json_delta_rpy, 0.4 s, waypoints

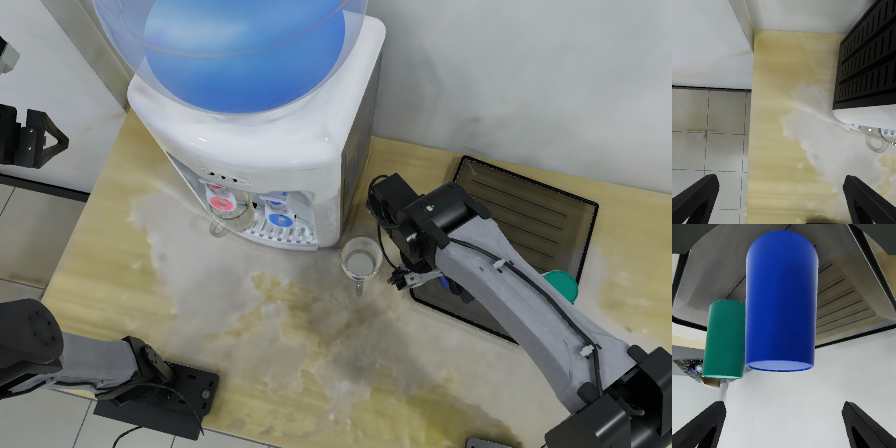R 301 -156 159, 36 -56 -74, 84 54 0, 91. L 272 485 296, 44 -1 -90, 3 -100 2, 92. Camera 58 14 806, 34 8 -94, 22 -97 0

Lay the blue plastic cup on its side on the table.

{"right": {"position": {"x": 1.4, "y": -8.6, "z": -69.1}, "rotation": {"roll": 0.0, "pitch": 0.0, "yaw": -0.2}, "grip": 1.00}, "left": {"position": {"x": -0.1, "y": -0.2, "z": 0.1}}}
